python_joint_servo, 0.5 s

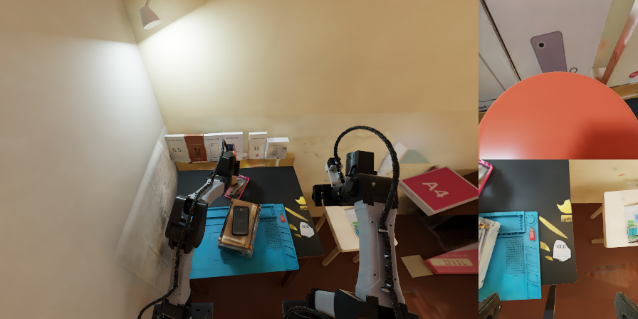R joints -14 78 99 -83 -7 -12, 282 -276 322, 48 1 -88, 1 -100 0, 93. L joints -19 124 93 5 -10 -4, 599 58 161, 88 -12 -45, -14 -99 -2, 56. Camera -83 23 899, 69 -1 -73, -2 -100 -1
right.servo_j([-0.240, 1.359, 1.727, -1.448, -0.121, -0.213])
right.gripper.move(0.093)
left.servo_j([-0.327, 2.171, 1.617, 0.081, -0.172, -0.069])
left.gripper.move(0.056)

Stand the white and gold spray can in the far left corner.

left.servo_j([-0.200, 2.089, 1.560, 0.147, -0.240, -0.093])
left.gripper.move(0.016)
